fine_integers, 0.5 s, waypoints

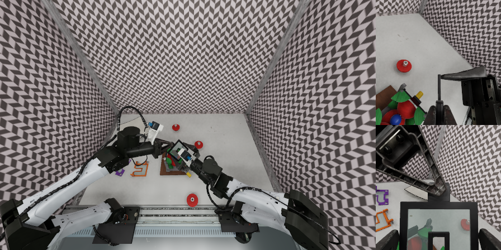R 237 -9 256, 67 74 -1, 71 -64 28, 83. L 252 32 294, 39 -84 -38, -68 -54 49, 7. Camera -45 -55 799, 63 1 -77, 0 -100 -1
23659,-881,25575,-16896,-10614,-19001,8334,25237,3187,29386,19992,-5874,9242,731

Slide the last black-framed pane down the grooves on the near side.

23656,-893,25592,-16889,-10623,-18991,9240,25141,3178,29480,19945,-5968,9185,0
